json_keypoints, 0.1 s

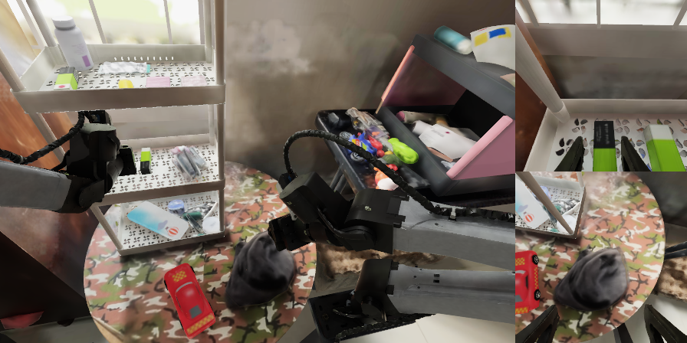R 185 -186 251, 54 14 -83, 24 -97 -1, 80. L 431 197 289, 90 6 -43, 6 -100 -1, 36. Camera -89 -7 745, 66 -22 -72, -21 -97 10
{"right": {"points": [119.2, -203.3, 350.2, 172.4, -137.5, 251.5, 196.7, -234.6, 250.6]}, "left": {"points": [322.6, 189.6, 340.9, 432.4, 169.0, 288.9, 428.8, 224.6, 289.2]}}

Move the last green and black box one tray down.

{"right": {"points": [119.2, -203.4, 350.0, 172.3, -137.6, 251.3, 196.6, -234.9, 250.4]}, "left": {"points": [308.3, 185.5, 352.7, 427.6, 166.8, 327.7, 422.9, 223.3, 327.1]}}
